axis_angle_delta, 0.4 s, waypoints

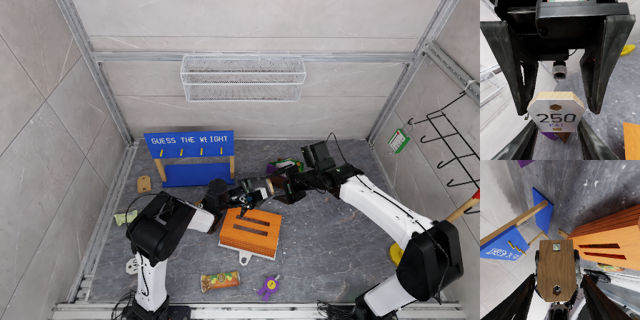R 339 -51 206, 27 70 -66, -74 -29 -61, 64. L 361 -36 177, 35 -93 2, -72 -29 -63, 51. Camera -121 65 891, 64 -1 -77, -1 -100 1

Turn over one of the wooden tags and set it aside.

right position: -0.5 -2.5 2.0; rotation: 0.92 0.39 0.00 0.4; gripper: 6.5
left rotation: 0.43 0.88 -0.19 0.8; gripper: 1.0
